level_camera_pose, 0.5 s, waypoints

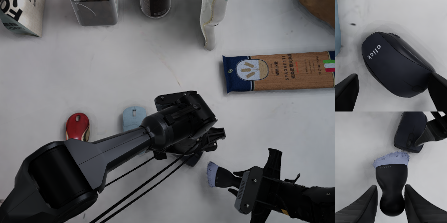R 143 913 141, -56 76 33, 30 -18 94, 28. L 30 948 221, -6 100 -4, 98 7 18, 78. Camera 987, 0 95 31, 100 0 0
R536728285444576533530482594028 L507737305494600496598507518078

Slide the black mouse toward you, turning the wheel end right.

R536728285444576533530482594000 L509733309499600500598502522078
